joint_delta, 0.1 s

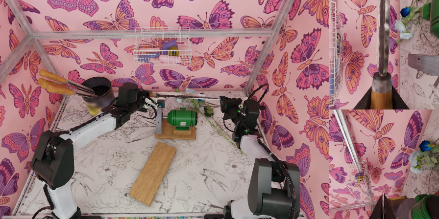R joints -9 84 48 27 -25 89, 455 -310 255, 95 27 -15, -16 1 -99, 2. L joints -31 108 84 2 -1 78, 494 13 243, 80 -46 -39, -43 1 -90, 25. Camera -119 -51 882, 63 0 -77, -1 -100 -1

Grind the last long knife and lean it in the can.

R509500502477512497498 L504490511444506484475
